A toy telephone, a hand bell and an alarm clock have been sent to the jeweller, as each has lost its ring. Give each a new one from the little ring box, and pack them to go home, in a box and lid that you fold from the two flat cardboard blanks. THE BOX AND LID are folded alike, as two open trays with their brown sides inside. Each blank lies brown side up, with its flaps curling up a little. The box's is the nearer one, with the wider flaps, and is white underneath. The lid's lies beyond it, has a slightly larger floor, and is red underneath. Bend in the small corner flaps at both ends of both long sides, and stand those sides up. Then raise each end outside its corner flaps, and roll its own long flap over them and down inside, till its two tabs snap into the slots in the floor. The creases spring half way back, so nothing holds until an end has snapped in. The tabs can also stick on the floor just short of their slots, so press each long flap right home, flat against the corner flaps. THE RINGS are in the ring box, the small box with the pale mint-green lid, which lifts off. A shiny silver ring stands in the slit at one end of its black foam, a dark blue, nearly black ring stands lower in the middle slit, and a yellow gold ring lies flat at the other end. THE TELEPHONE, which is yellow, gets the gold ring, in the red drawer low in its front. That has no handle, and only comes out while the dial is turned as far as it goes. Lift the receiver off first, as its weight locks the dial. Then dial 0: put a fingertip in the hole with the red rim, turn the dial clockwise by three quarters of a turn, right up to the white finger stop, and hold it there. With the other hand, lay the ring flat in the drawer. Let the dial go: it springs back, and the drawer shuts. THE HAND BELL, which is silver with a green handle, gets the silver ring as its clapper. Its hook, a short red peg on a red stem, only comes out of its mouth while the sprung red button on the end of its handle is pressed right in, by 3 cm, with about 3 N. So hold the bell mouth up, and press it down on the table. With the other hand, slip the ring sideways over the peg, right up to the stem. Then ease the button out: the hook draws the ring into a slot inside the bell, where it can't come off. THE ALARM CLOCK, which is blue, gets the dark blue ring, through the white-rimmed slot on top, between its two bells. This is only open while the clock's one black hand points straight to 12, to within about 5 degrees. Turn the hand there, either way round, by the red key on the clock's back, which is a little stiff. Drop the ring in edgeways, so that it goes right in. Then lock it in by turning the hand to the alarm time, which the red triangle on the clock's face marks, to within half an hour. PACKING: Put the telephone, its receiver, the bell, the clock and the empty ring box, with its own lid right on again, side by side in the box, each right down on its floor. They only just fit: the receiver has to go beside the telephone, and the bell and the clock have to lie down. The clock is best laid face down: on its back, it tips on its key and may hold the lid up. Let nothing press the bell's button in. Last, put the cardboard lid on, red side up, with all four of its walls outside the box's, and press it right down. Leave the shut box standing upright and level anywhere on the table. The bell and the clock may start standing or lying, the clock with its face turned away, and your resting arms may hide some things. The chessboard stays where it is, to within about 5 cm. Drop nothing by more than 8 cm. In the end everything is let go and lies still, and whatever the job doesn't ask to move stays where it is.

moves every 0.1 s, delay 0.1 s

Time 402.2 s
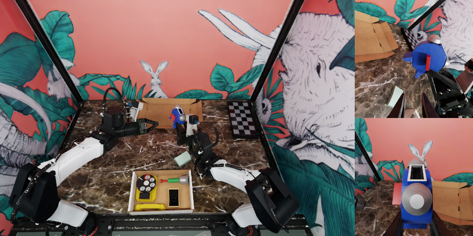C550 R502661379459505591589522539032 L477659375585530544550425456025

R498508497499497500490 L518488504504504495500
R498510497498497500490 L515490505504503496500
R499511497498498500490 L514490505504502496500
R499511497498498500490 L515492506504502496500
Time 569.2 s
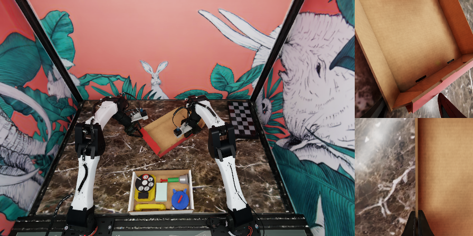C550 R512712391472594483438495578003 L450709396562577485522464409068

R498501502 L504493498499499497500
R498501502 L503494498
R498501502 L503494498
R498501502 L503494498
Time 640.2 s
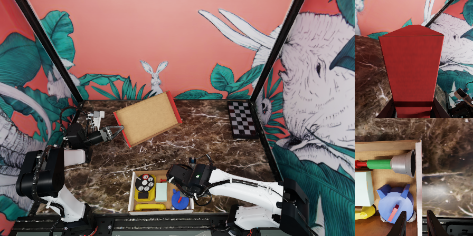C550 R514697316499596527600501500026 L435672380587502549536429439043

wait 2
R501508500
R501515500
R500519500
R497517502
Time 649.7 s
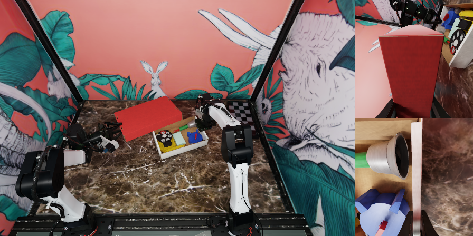C550 R535708400494598518594500533009 L436672379586501550507599485043

R495500508509490503492
R495501506508489502492
R495501505506489502492
R495501505505489501492
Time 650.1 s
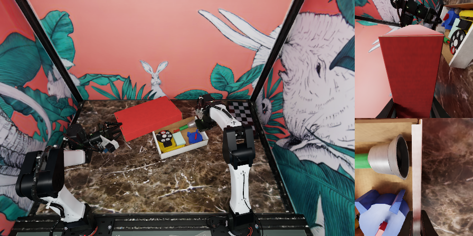C550 R535708400493597521594500533009 L436672379586501550507599485043

R495501505504490501492
R495501505504490501492
R495501505504489501492
R495501505504489501492
R495501505504490501492
R495501505504490501492
R495501505504490501492
R495501505504490501492
R495501505504490501492
R496501505504490501492
R496501505504490501492
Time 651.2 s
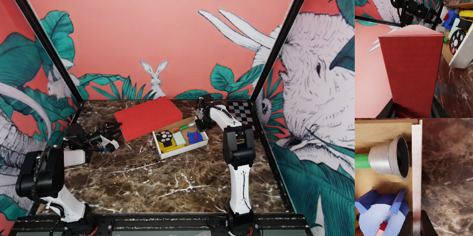C550 R535708400493597522594500533009 L436672379586501550507599485043

R496497505504490501518
R496493505504490501518
R496490505504491501515
R497487502502493501500
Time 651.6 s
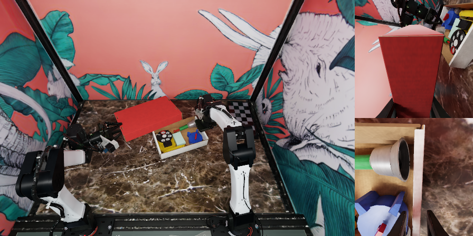C550 R534708401492597524593499536025 L436672379586501550507599485043

R498472501502494502500
R498457501502494502500
R498454501502495502500
R508459500503494508500
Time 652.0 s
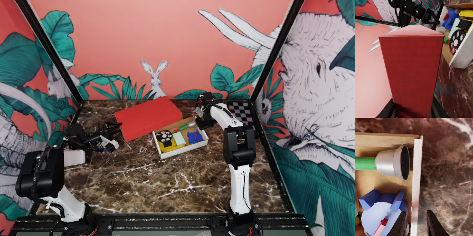C550 R535703403492596525593498538026 L436672379586501550507599485043

R518468497503494513500
R530474499506493519500
R533473502510492523500
R529474506513490526500 L514502503499501501490
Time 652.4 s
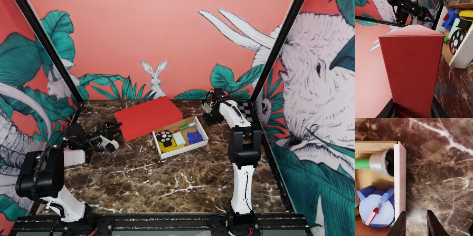C550 R544699404483595526593507536026 L436672379586501550507599485043

R523475511516488528500 L529504505498503502490
R506475509514487521500 L526503505498502502490
R499487507512485522474 L531502508499503503490
R496500505510483523474 L531502511499501503490
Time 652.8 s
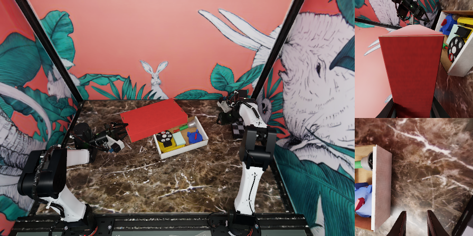C550 R558697407464587534590523537018 L443674379588504547506598481043

R494517505507481526491 L537503514499501504490
R497530504505480527500 L543506512498503504490
R495518503506484521500 L529508512497501503490
R488499501507487515500 L528512513496500503490
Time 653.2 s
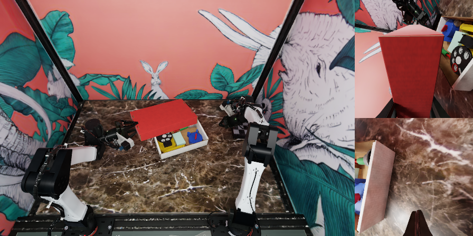C550 R560707408444578529579539546000 L455673381590506544503598480043

R485480501508490510500 L532512514496501504490
R485475502508492507500 L527510512497501503490
R487478501507493506500 L529508511498502503490
R487482499505494506500 L525509510498501503490
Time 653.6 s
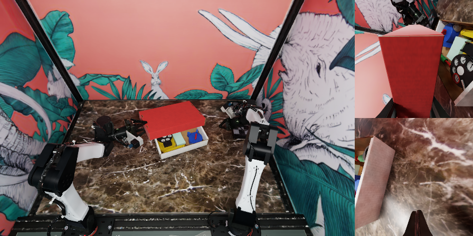C550 R560709409438573529575543551000 L464674383590510542500597477043

R488482499505494506500 L526509511498501503490
R488483499505495505500 L521508508499501503490
R488483499504495505500 L517508507
R488483499504495505500 L514507508499500502490
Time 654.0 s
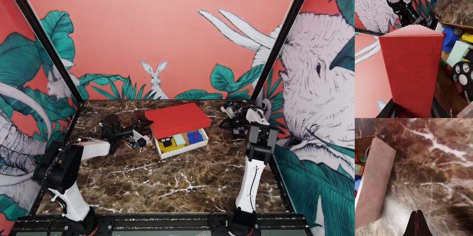C550 R560709409438573529574543552000 L471676384591513540498597474043

R488483499504495505500 L516506508
R488483499504495505500 L515505507500502502490
R488483499504495505500 L514504507
R488483499504495505500 L513505507
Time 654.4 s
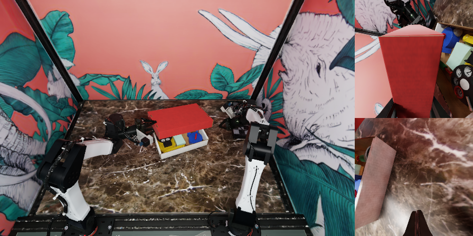C550 R560709409438573529574543552000 L475677385590515540496596473043

R488483499504495505500 L513505506500502501490
R488483499504495505500 L513506505
R490484500504496505500 L511504505
R493486500504497503500 L508503505
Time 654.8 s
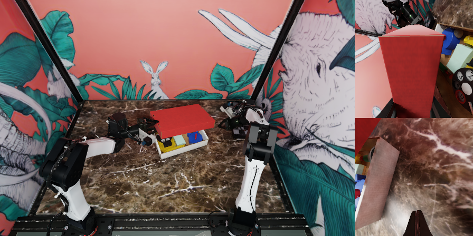C550 R559708408436572528573544553000 L477677386591516539495596472043

R497489501503498502500 L506503505
R499490501 L505503504
R499491501 L505503504
R499492501 L505503504
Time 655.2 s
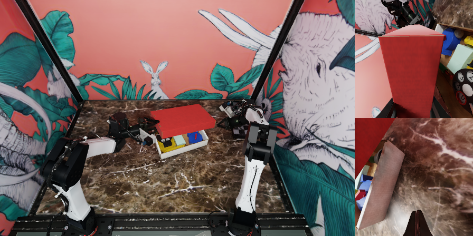C550 R557707408434569528570545556000 L478677386591516539495596472043

R499493500 L505503504
R499494500 L505503504
R500494500 L505503504
R500494500 L505503504
R500494500 L505503504
R500494500 L504502503
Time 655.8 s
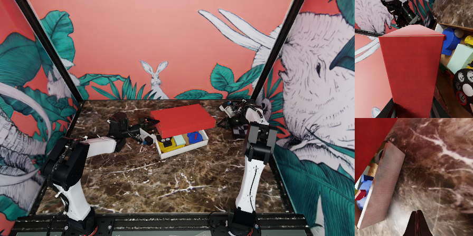C550 R557706408434569528570545556000 L478678387591516539495596472043

R500494500 L503500501
R500494500
R500494500
R500494501
R500494501
R500494501
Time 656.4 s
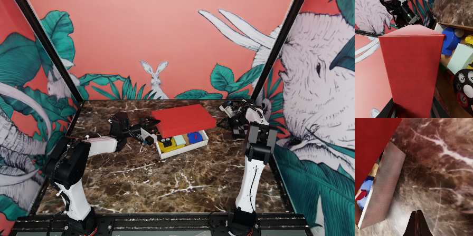C550 R557706408433569528570545556000 L479678387591516539495596472043

R500494501
R500494501
R500494501
R500495501
R500495501
R500496501
R501497501
R500498501
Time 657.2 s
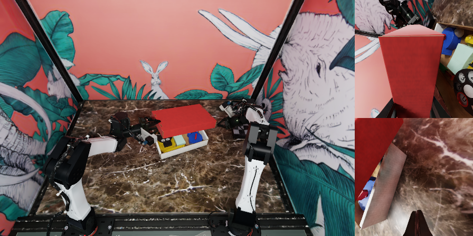C550 R557705408433569528570544556000 L479678387591516539495596473043

R500498500
hold
hold
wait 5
R500502500
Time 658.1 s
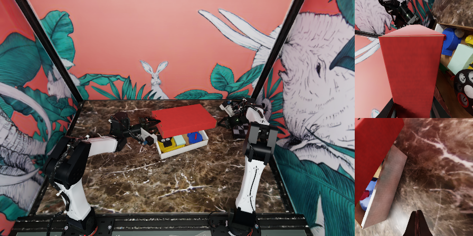C550 R557704409433569529570544557000 L479678387591516538495596473043

R500502500
R500502499 L500507500
R500502499 L500513499
R500502500 L501518499
R500502499 L500521497
R500502499 L500522495
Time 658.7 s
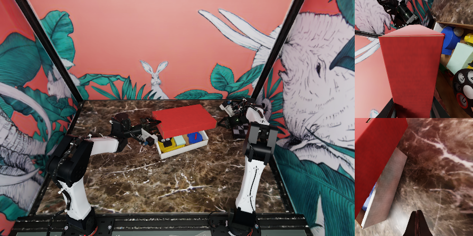C550 R557704409433569529570544557000 L479680388591515538495596474043

R500502500 L499521495
R500502499 L499518496
R500502499 L498512496499499501490
R500502500 L498512496
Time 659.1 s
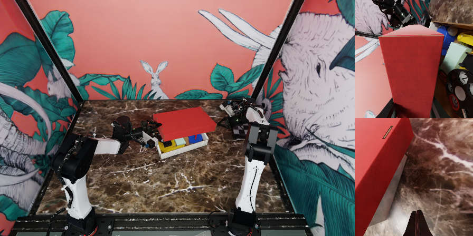C550 R557704409433569529570544557000 L480685388591515538495596474043

R500502499 L498513496
R500502499 L498516496
R500502500 L498518496498498501490
R500502499 L497515496498498501490
